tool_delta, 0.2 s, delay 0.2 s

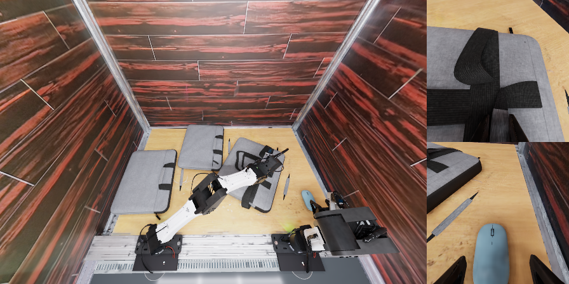R 519 730 202, 2 50 87, 100 -5 1, 74. L 304 731 414, 44 64 63, 86 -11 -49, 20. Camera 801, 0 78 63, 100 1 0

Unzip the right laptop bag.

R496493499503497506501 L495501501499499501480
